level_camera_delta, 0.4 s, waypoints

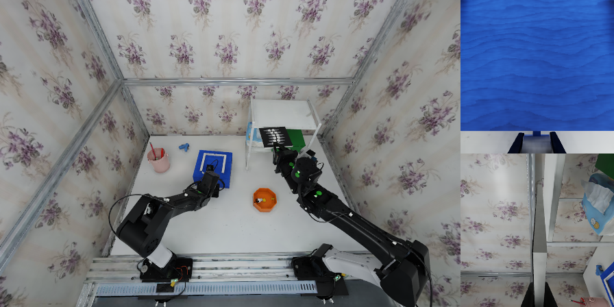R 182 527 471, -25 2 97, 2 100 -2, 6. L -86 828 471, 6 72 69, 99 1 -10, 21. Camera 882, 1 77 63, 100 -1 0

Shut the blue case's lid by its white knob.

R500500500500500500494 L501505501501500500528
